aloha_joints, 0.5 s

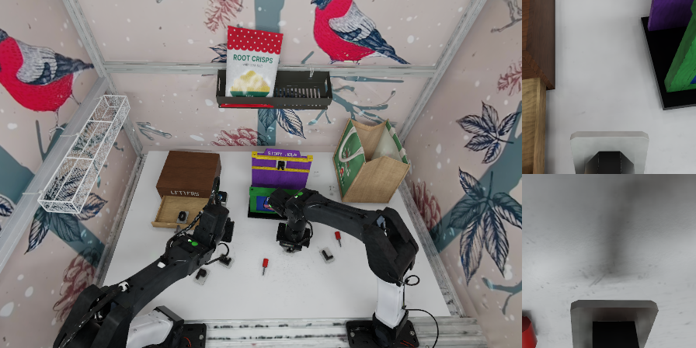R joints 43 112 83 -64 -7 56, 244 -51 63, -13 6 -99, -22 -97 -3, 18. L joints -32 69 36 -8 -17 -10, 318 170 139, 76 -12 -63, -20 -98 -6, 23. Camera -128 72 919, 63 -3 -78, -2 -100 2
[-0.561, 1.198, 0.627, -0.138, -0.303, -0.177, 0.25, 0.752, 1.954, 1.453, -1.115, -0.120, 0.969, 0.19]

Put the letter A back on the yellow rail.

[-0.486, 1.443, 0.622, 0.529, -0.339, -0.083, 0.00, 0.750, 2.052, 1.405, -1.046, -0.151, 0.950, 0.06]
